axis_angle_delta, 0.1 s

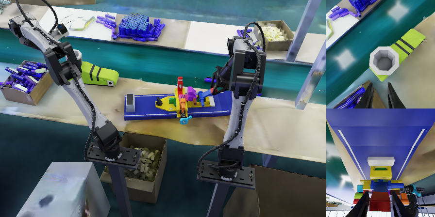R 336 -137 102, -10 42 -90, -97 -24 -1, 38. L 351 542 194, 59 -28 -76, -63 -75 -21, 25. Camera -579 -89 970, 66 12 -74, 19 -98 0

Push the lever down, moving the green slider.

right position: 0.0 0.0 0.0; gripper: 3.8
left position: 0.4 0.1 -0.9; rotation: -0.70 -0.47 -0.54 4.7; gripper: 2.5
